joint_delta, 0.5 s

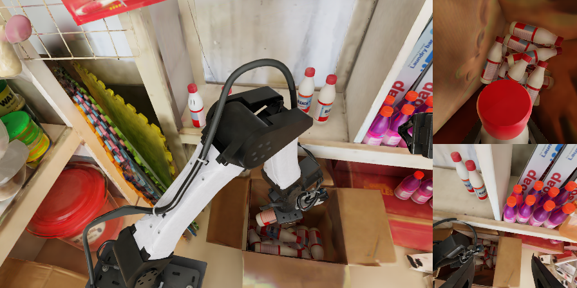R joints -7 54 44 -32 -13 -11, 295 -225 684, 74 14 -66, 18 -98 0, 60. L joints -44 144 65 1 -2 24, 288 -32 306, 18 -11 -98, -91 -40 -12, 40. Camera -75 20 1043, 61 22 -76, 23 -97 -10

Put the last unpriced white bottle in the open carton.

R500500500500500500499 L497622546604413658490
